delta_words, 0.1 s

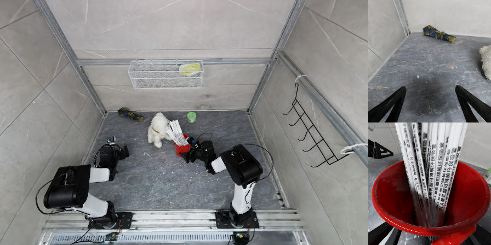R 5 829 490, -73 37 57, 62 3 78, 90. L -409 821 495, -17 45 87, 98 0 19, 94. Camera 891, 0 76 65, 100 1 0

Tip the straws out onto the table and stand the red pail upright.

R up 18 away 5 tipaway 3 cw 1 tipleft 1 close 41
